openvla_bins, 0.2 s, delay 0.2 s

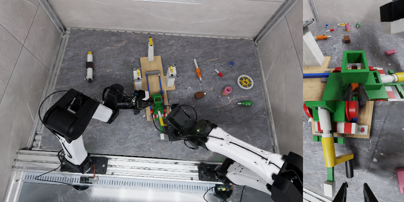R 94 139 775, -28 16 95, 95 -9 30, 26. L 4 7 810, 97 -2 25, 10 93 -34, 8. Camera 829, 1 -34 -94

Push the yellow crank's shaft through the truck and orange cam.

129 128 129 128 127 128 74 128 128 128 128 128 128 0
